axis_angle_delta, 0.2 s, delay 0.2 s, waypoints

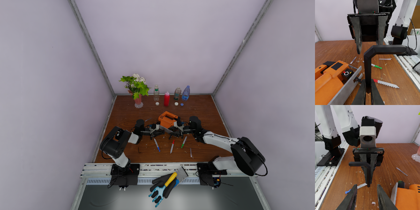R 217 -11 183, 3 97 -23, 100 -3 0, 33. L 222 42 142, -4 -99 -10, -100 4 -2, 8. Camera -116 87 895, 63 -1 -78, -1 -100 1

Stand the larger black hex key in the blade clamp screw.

right position: 0.4 3.2 -0.1; rotation: 0.62 -0.67 -0.42 0.9; gripper: 3.2
left rotation: 0.60 0.71 0.37 0.4; gripper: 0.0
